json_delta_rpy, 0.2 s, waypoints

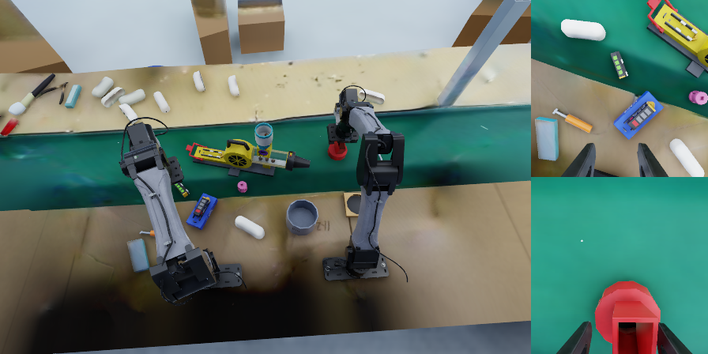R 460 -249 48, 26 -1 -97, -1 -100 1, 54. L 235 317 231, 35 12 -93, 33 -94 0, 36. Camera -193 49 982, 48 -1 -88, -6 -100 -2

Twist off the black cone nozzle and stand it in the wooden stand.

{"right": {"position": {"x": -14.5, "y": 0.4, "z": 21.0}, "rotation": {"roll": -0.1, "pitch": 1.8, "yaw": 0.0}, "grip": 0.65}, "left": {"position": {"x": -0.1, "y": 0.0, "z": 0.0}, "grip": 0.40}}
